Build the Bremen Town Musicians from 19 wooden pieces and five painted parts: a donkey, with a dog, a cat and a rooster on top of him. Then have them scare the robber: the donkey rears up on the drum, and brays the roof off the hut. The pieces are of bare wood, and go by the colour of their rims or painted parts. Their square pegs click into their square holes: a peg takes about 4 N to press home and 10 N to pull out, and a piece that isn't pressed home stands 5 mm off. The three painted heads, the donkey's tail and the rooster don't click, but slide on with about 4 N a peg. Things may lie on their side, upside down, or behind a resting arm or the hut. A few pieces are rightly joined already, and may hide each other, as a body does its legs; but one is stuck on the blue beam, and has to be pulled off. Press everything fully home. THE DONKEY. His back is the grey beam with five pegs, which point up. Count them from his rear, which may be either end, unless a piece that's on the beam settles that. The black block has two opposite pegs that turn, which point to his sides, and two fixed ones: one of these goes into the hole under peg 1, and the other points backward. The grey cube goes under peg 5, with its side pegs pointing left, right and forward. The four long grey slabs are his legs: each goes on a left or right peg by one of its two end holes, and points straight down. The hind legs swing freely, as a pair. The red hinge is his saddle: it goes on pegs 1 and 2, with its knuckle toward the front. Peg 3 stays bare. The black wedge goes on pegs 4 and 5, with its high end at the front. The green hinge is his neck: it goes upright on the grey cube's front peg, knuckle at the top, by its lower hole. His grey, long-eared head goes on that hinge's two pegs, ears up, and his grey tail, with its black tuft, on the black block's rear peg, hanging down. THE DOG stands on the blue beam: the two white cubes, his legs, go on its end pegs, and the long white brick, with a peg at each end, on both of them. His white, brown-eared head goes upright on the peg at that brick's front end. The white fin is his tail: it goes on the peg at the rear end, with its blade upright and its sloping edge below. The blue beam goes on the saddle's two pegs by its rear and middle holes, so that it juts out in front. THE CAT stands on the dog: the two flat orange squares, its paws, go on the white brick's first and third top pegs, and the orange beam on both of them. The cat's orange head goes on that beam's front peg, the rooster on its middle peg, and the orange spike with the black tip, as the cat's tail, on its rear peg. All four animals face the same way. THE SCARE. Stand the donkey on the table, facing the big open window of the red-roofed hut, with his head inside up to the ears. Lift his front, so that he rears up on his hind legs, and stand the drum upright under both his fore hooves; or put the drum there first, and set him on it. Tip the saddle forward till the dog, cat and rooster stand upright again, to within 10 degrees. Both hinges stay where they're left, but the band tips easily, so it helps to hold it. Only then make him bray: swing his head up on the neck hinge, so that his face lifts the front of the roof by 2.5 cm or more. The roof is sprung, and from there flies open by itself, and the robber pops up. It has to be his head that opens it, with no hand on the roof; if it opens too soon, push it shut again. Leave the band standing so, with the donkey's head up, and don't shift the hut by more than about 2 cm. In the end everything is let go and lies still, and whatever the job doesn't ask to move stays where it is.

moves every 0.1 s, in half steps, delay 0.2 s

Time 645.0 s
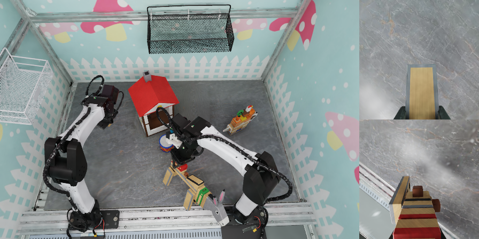C559 R501714324470592476577538550031 L415719379467590528553494585030

R496480520526496491490 L539400480517518487490
R497480522529496490490 L540404476515520487490
R496478520533494489490 L546398469515522487490
R496480520528496492490 L538406478517518489490
R497480522528496492490 L537404473519520490490
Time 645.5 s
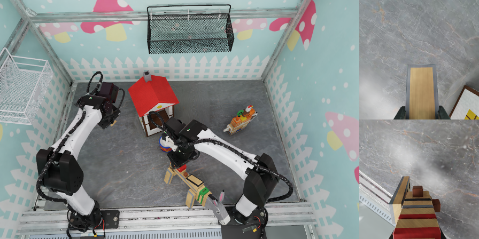C559 R500713324478597486576526560031 L424706374480592533562486577030

R495478523530496492490 L538404467517522489490
R491474525535494491490 L543398462519524488490
R491476523530494494490 L535408471519520490490
R492476525532496493490 L534408466519520490490
R494476527533496491490 L535410461518522492490
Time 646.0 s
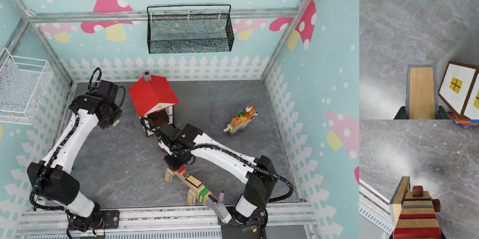C559 R499712323484599495573515567031 L432695369490592539570479568030

R491474525537494492490 L542404456521526490490
R491476525532494495490 L533412462520522492490
R490476526534494493490 L529410459520524492490
R490474528537494492490 L532412456520526492490
R486470528541492491490 L540408449520530492490
